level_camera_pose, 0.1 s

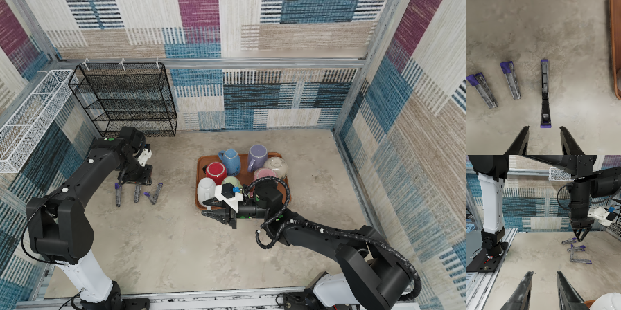R -86 653 340, -100 6 4, 4 0 100, 28. L -327 744 490, 2 98 19, 99 0 -13, 35. Camera 883, -1 77 64, 100 2 0
R478663335400506504504500600028 L418686373502598519599500487035

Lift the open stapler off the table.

L418687368505590544599500488036
